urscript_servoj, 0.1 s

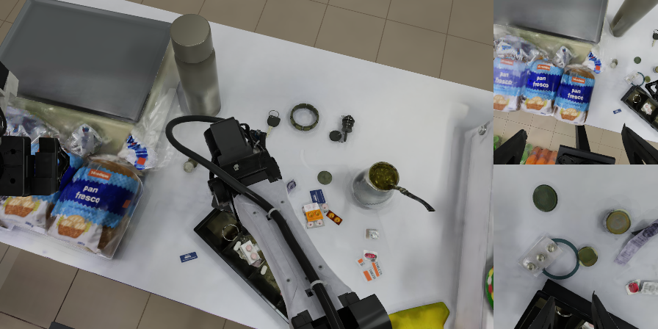R joints 39 122 95 -53 4 33, 358 65 58, 18 6 -98, 10 -99 -5, 34. L joints 28 79 98 -85 7 12, 254 323 309, 42 9 -90, 25 -97 2, 92. Camera 153 -4 782, 35 11 -93, 30 -96 0
servoj([0.6751, 2.1362, 1.6635, -0.9232, 0.0734, 0.5790]) # right
rq_move(161) # right
servoj([0.4842, 1.3711, 1.7107, -1.4890, 0.1214, 0.2079]) # left
rq_move(0) # left

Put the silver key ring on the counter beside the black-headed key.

servoj([0.7363, 2.0790, 1.6270, -0.9369, 0.0728, 0.6599]) # right
rq_move(164) # right
